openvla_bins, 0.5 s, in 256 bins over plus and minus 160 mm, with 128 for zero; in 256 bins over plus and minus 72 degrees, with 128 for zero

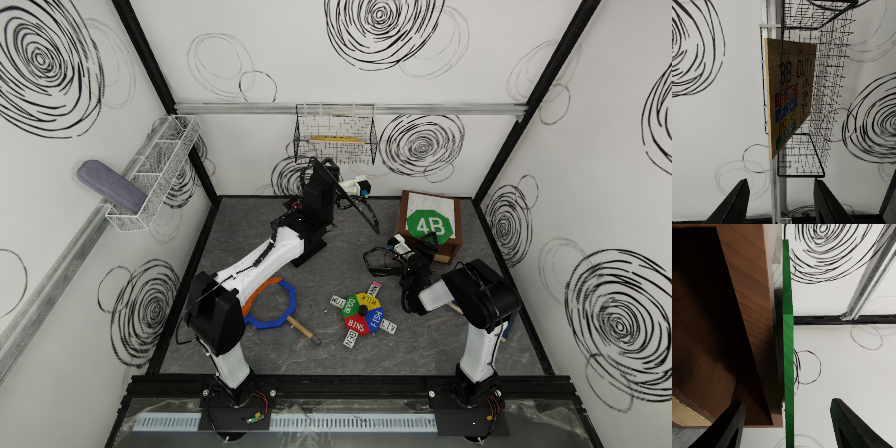R 310 57 935, 52 -66 55, 2 -63 -77, 61. L -21 -155 787, 7 -74 66, -1 67 75, 49. Camera 894, 1 -64 -77

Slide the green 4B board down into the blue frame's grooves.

128 128 127 129 128 128 56 130 134 130 120 138 124 137
